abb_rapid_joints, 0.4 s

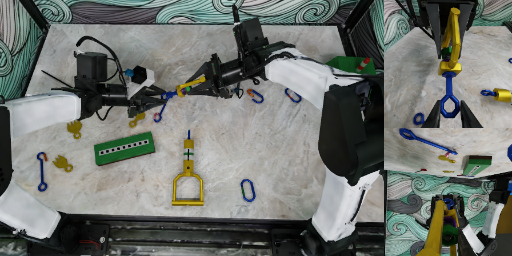R joints 21 117 86 -30 -65 116, 370 0 154, -13 92 -37, -98 -17 -9, 24. L joints -11 102 52 7 60 43, 357 83 127, 18 -93 -33, -98 -17 -7, 24. Camera -2 -18 698, 42 3 -91, 2 -100 -2
T_ROB_R: MoveAbsJ [21.1,117.3,86.3,-29.7,-64.6,115.6], vmax, fine, tool0;
T_ROB_R: g_MoveTo 23.9;
T_ROB_L: MoveAbsJ [-11.5,102.5,52.4,6.8,59.7,43.4], vmax, fine, tool0;
T_ROB_L: g_MoveTo 24.5;

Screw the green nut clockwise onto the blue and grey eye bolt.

T_ROB_R: MoveAbsJ [21.2,118.9,88.2,-31.1,-65.8,115.1], vmax, fine, tool0;
T_ROB_R: g_MoveTo 0.0;
T_ROB_L: MoveAbsJ [-11.7,102.2,52.7,6.8,59.0,43.3], vmax, fine, tool0;
T_ROB_L: g_MoveTo 0.0;
